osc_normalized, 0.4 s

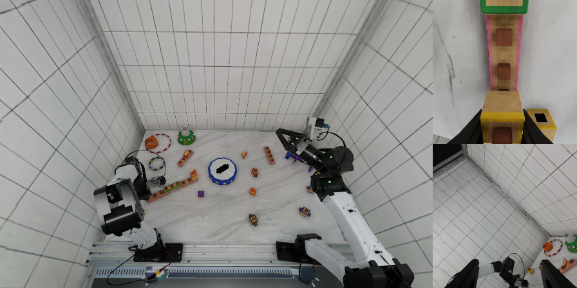R 299 -164 455, 61 75 25, 62 -26 -74, 62. L 242 412 52, -1 1 -100, -89 -47 0, 31. Camera -129 61 893, 65 0 -76, 0 -100 0

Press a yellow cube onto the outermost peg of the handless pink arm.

[0.000, 0.000, 0.000, 0.000, 0.000, 0.000, -0.36, -0.002, 0.005, -0.024, 0.000, 0.000, 0.000, 1.00]
